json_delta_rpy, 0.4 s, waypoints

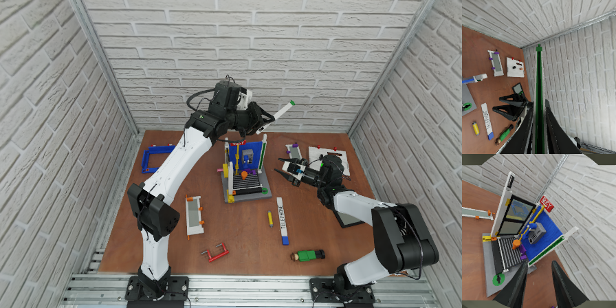R 381 -118 200, 54 83 -18, 74 -36 57, 35. L 412 -52 398, 37 -85 -37, -14 -44 89, 16. Camera -121 68 897, 62 0 -78, 1 -100 1

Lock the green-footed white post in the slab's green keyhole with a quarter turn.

{"right": {"position": {"x": -0.1, "y": 0.0, "z": -0.4}, "rotation": {"roll": 0.0, "pitch": 0.1, "yaw": 0.0}, "grip": 0.41}, "left": {"position": {"x": -19.2, "y": 8.1, "z": -67.5}, "rotation": {"roll": 3.1, "pitch": 29.4, "yaw": 14.5}, "grip": 0.00}}
